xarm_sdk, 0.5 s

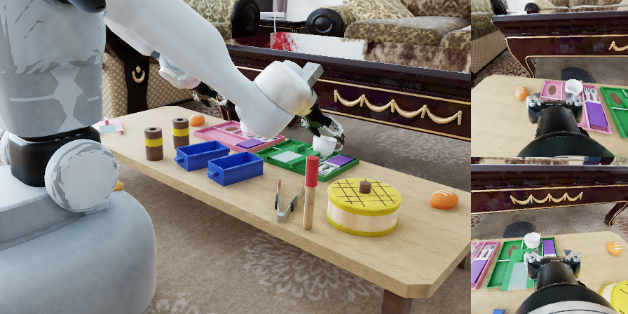R 689 -266 291, 69 -9 -72, -13 -99 0, 86. L 708 194 292, 73 9 -67, 11 -99 -1, 82. Camera -434 -880 733, 70 61 -37, 66 -75 1
right.set_servo_cartesian([689.5, -266.5, 291.0, 179.8, -44.1, -7.5])
right.set_gripper_position(726)
left.set_servo_cartesian([707.7, 194.2, 292.0, -178.9, -47.7, 5.5])
left.set_gripper_position(686)

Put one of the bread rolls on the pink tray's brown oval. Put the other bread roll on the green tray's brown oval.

right.set_servo_cartesian([677.0, -410.9, 281.2, 180.2, -41.9, -25.8])
right.set_gripper_position(725)
left.set_servo_cartesian([702.2, 318.3, 255.4, -179.3, -49.8, 20.4])
left.set_gripper_position(673)
